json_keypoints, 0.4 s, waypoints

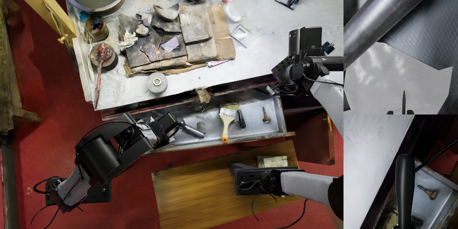R 325 -374 83, 20 -32 -93, -81 -59 3, 10. L 178 40 -170, 5 -15 -99, -94 -34 0, 14. Camera 142 1 753, 12 -1 -99, -5 -100 0
{"right": {"points": [301.1, -335.2, 194.4, 337.3, -365.1, 83.0, 313.3, -382.6, 83.8]}, "left": {"points": [171.7, 58.5, -51.6, 161.9, 34.7, -170.0, 193.6, 46.1, -170.1]}}

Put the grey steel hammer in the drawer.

{"right": {"points": [297.0, -334.9, 205.4, 332.5, -367.8, 95.1, 316.4, -379.6, 95.3]}, "left": {"points": [171.7, 58.6, -51.6, 161.9, 34.7, -170.0, 193.6, 46.1, -170.1]}}
